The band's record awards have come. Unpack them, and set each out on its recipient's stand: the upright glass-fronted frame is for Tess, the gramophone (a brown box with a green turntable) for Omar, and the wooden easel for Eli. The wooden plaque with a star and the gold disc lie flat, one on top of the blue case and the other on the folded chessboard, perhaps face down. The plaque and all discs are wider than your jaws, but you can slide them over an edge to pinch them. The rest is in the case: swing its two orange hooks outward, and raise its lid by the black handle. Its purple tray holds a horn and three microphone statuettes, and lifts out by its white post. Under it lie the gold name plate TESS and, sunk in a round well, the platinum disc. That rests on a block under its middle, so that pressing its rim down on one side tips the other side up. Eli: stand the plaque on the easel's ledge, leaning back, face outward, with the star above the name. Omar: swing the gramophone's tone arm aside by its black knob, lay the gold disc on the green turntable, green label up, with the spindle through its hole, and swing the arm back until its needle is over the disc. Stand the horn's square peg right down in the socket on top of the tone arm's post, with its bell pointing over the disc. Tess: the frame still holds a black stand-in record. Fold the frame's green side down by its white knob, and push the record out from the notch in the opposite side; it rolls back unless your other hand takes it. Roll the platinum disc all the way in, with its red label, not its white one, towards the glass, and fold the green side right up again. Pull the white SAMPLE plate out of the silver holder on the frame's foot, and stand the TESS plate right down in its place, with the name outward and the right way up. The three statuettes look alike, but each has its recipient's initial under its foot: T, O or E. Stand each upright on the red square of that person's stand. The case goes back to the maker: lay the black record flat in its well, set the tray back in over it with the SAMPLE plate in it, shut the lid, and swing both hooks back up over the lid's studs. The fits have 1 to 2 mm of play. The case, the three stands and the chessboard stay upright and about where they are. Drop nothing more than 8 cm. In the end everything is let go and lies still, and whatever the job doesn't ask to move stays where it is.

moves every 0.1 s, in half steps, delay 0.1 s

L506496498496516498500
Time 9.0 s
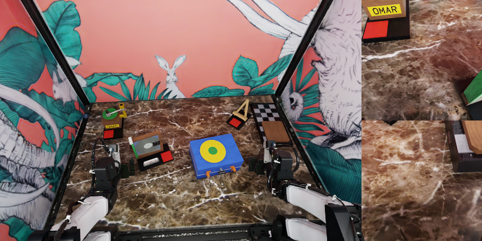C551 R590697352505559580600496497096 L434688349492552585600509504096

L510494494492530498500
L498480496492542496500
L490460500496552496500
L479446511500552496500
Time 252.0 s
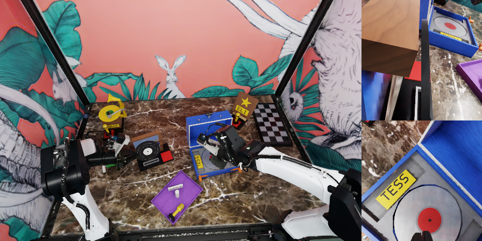C551 R534679349466581547554476581000 L454687353592530526534475409004

R540514512453514520500 L498496502
R541512514453516520500 L498496502
R541510516455516520500 L498498504
R524498507467508517500
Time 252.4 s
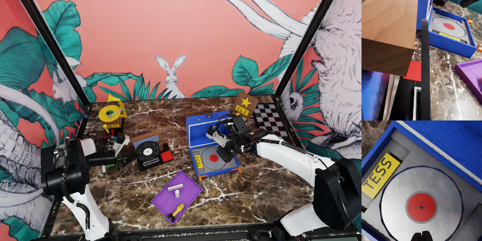C551 R542684353465588532565499576000 L454687353592530526533475409004

R520496507473506515500
R518494507477504513500
R519494513479506513500
R521492513484506509500
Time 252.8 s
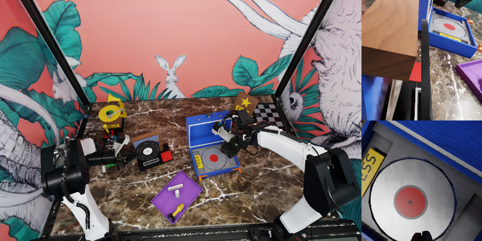C551 R547687356462590522570513571000 L454686353592530526533476409004

R510494502488502507500
R500496496492498504500
R496498494494496504500
R498500494496496502500
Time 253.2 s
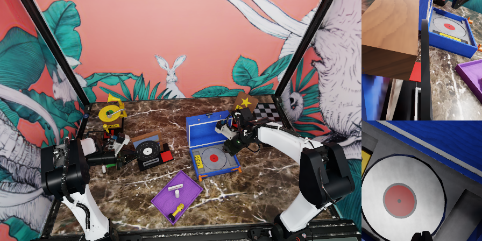C551 R549689357461590518572518567000 L454686353592530526533476409004

R498502494
R498504494496496500500
R498504494
R500502494
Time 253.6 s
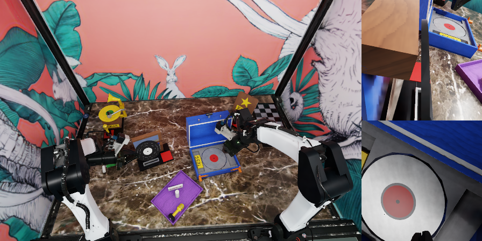C551 R549691357461591516572519567000 L454686353592530526533476409004

R500496494
R500494496
R500494496
R502494496
R500494496
R498494494
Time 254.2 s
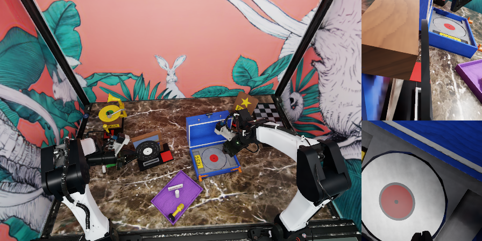C551 R549691357462591515572519567000 L454686353592530526533476409004

R498494496
R498492498
R498492500
R498492502
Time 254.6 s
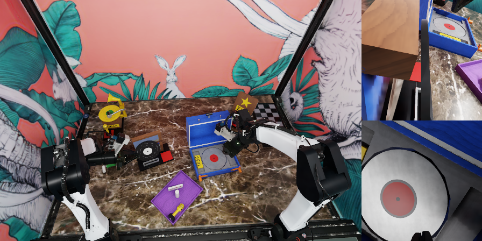C551 R549692356462591514571520568000 L454686353592530526533476409004

R498492504
R498492504
R500492504
R500494504
R500494504
R500496502
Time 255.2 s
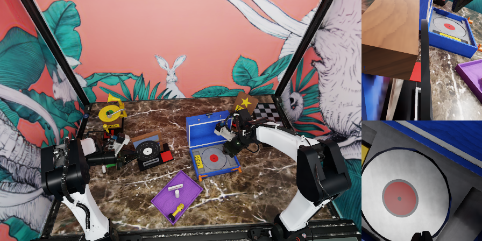C551 R549691356461591514571520568000 L454686353592530526533476409004

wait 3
L500506500
L502512502
L502516504
L502516502
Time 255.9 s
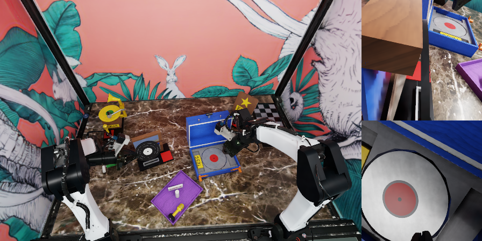C551 R549691356461591514571520568000 L454687353592530526533476409004

L502514500498500500497
L504512498
L504508496
L504506496
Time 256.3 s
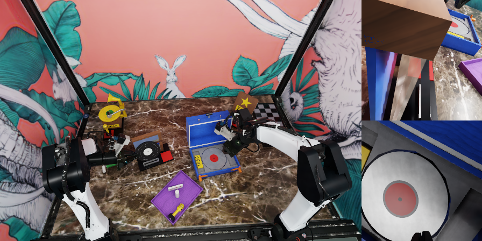C551 R549690356461591514571520568000 L454689354592530526534475409004

L504504496
L504504494
L504504494
L502504494
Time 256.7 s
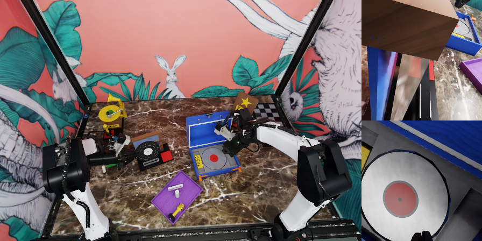C551 R549690356461591514571520568000 L454689354592530526534476409004

L502504494
L502502496
L502502496
hold
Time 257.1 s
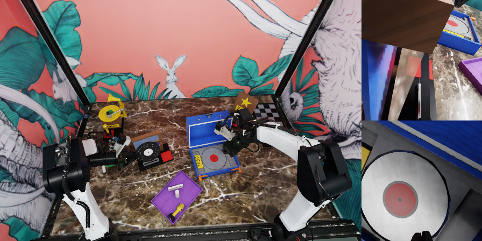C551 R549691356461591515571519568000 L454690353592530525533475409004

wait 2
L498502504498500500497
L498504506
L496508506496498498497
L496508508494498498497
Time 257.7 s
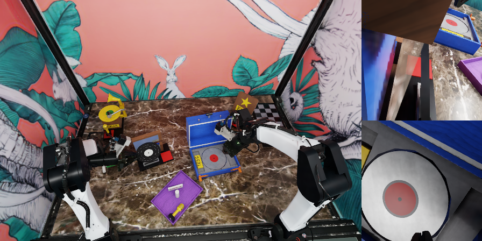C551 R549691356461591514571520568000 L454690353592530525533474409004

L496510506
L498510504
L498508504
L498506502
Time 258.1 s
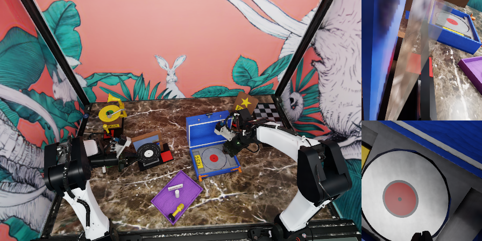C551 R549691356461591514571520568000 L454692353592530525534472410004

L498504502
hold
hold
hold
hold
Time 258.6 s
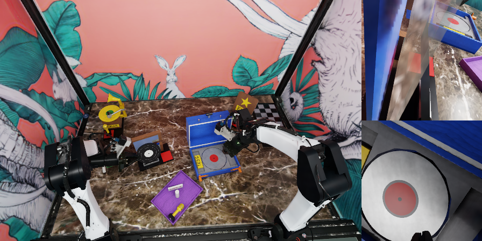C551 R549691356461591514571520568000 L454692353592530525534472410004

hold
hold
hold
L500500500500500500514
L500500500500500500513
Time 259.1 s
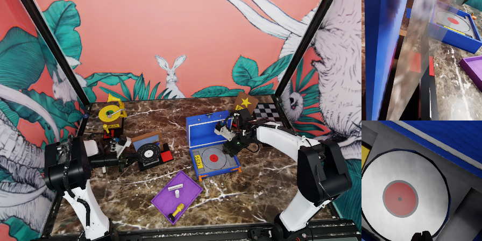C551 R549691356461591514571520568000 L454693353592530525534472410005

L500500500500500500510
hold
hold
hold
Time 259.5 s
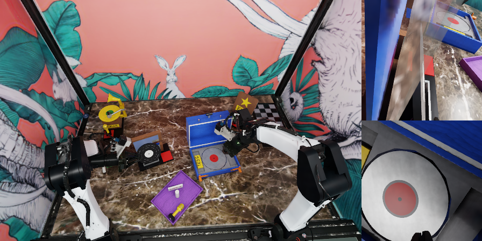C551 R549691356461591514571520568000 L454693353592530525534472410016

L490496492496502500500
L481492483494502500500
L471488481494502500500
L461486480
L463486480494502502500
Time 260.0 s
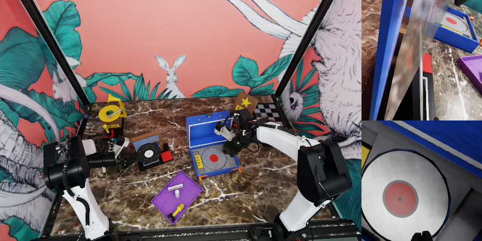C551 R549691356461591514571520568000 L452692352592530524534469411016

L469488479492504502500
L486462463480508509500
L500434448469512515500
L507414438463512520521
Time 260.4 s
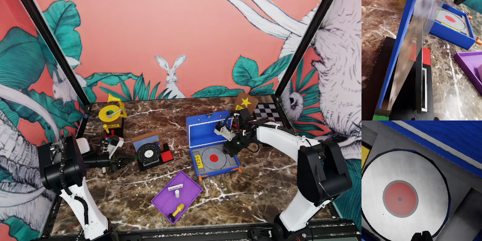C551 R549691356461591514571520568000 L447690350592532522533465413016

L507398438463512524521
L511400440459506530511
L515412439452502534500
L528432453452492540500
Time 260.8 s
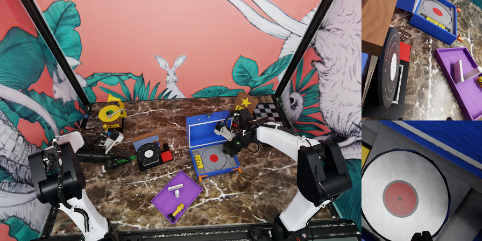C551 R549691356461591514571520568000 L448676344588546513535457417036

L533448469456486544500
L547468484460476546500
L554484498466468548500
L562498507472462547500
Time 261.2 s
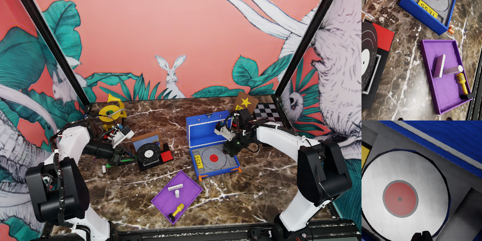C551 R549691356461591514571520568000 L456668339576564504546450427036

L564510511476456543500
L563518515480452537500
L563520523486450533500
L563518533495448528500
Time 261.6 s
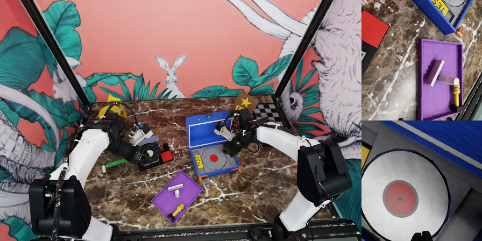C551 R549691356461591514571520568000 L470669337562579502564452441036

L564514539501446524500
L566510543507444516500
L568506547512444511500
L570502551518442501500
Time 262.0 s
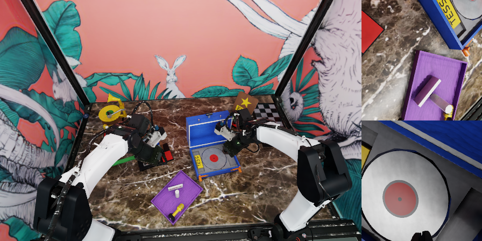C551 R549691356461591514571520568000 L483674337550586507579457456036

L572496555522440491500
L576498555523438483500
L580494556523438475500
L558482553523450477500
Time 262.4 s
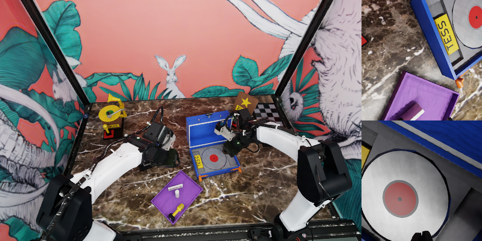C551 R549691356461591514571520568000 L496679339547586519587458475036

L558482553521452471500
L566486553520452467500
L574494545518450459500
L584496540514452453500
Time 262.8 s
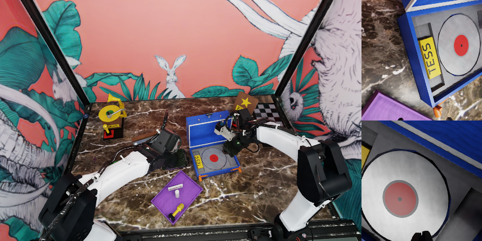C551 R549691356461591514571520568000 L506681341551580532585449491036

L576496538510454450500
L568488541510456450500
L552478540512464458500
L542478536510472464500
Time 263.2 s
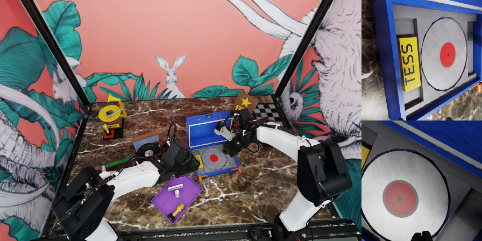C551 R549691356461591514571520568000 L517688340558572539576435506036

L533478532509476470500
L525484525509480476500
L523480521511486482500
L523472523513492487500
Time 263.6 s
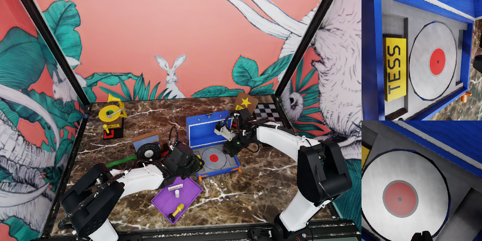C551 R549691356461591514571520568000 L522689342561566543568428514036

L521466525515494489500
L523464527515496489500
L527460527517496489500
L529456529517498489500
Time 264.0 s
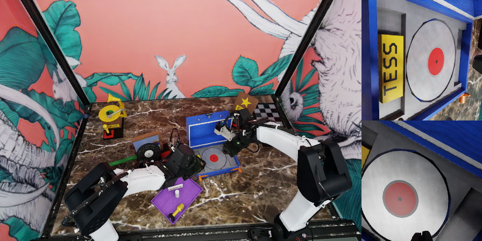C551 R549691356461591514571520568000 L523690342562565544566427514036

L525456527517498489500
L519456527517496489500
L515462525514496491500
L515464523514496491500
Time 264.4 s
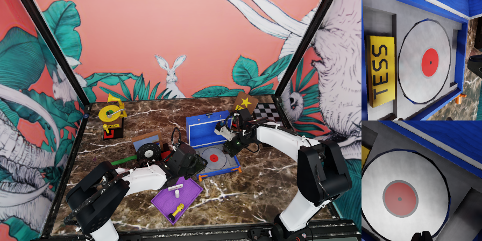C551 R549691356461591514571520568000 L525689342563564544566426513036

L513464523514496491500
L513464523514496491500
L511468521512496493500
L509474516510496494500
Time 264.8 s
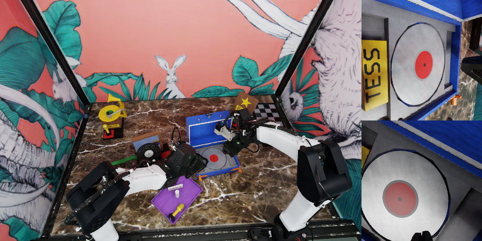C551 R549691356461591514571520568000 L526687344564561546564424512036

L506484510506498498500
L500494504
hold
hold
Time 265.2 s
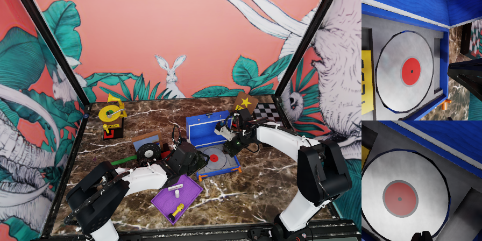C551 R549691356461591514571520568000 L527684345565558549562422510036

hold
hold
hold
hold
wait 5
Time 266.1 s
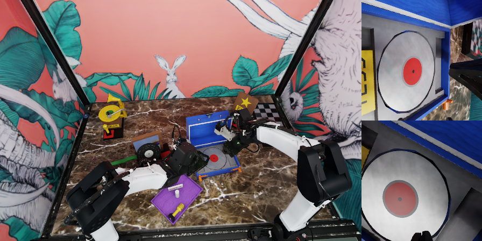C551 R549691356461591514571520568000 L527685345565559549563423510036

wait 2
R498512504
R498522506502500502500
R498526508
R498532504
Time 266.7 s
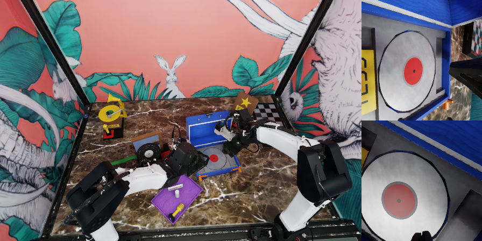C551 R549691356461591515571519568000 L527685345565559549563423510036

R498530504
R498532504
R498534502
R498534502
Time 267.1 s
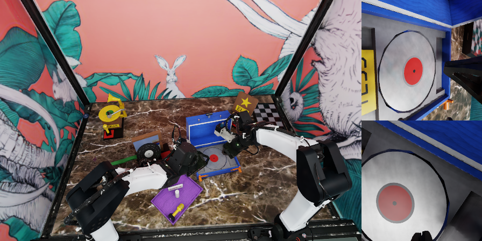C551 R549694357460590517571518568000 L527685345565559549563423510036

R498534498
R500532496494498500500
R498526498
R498522498
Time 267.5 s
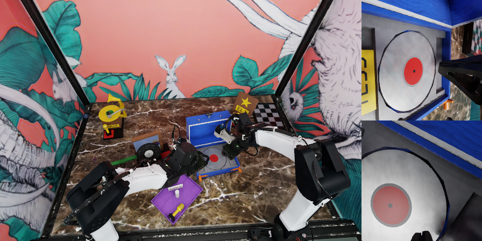C551 R549696356461590516571519568000 L527685345565559549563423510036

R498518498
R498516500
R498516500
R498516500
R498514500
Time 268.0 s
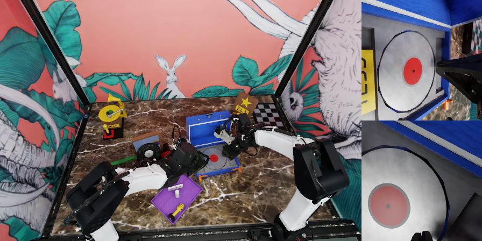C551 R549697356461591515571519568000 L527684345565559549563423510036

R498508500
hold
hold
R500506500
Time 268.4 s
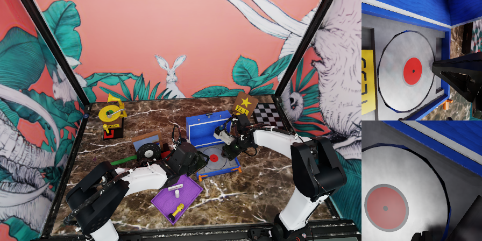C551 R549699356460591514570520568000 L527684345565559549563423510036

R500512500
R500516500
R500520496
R500522496
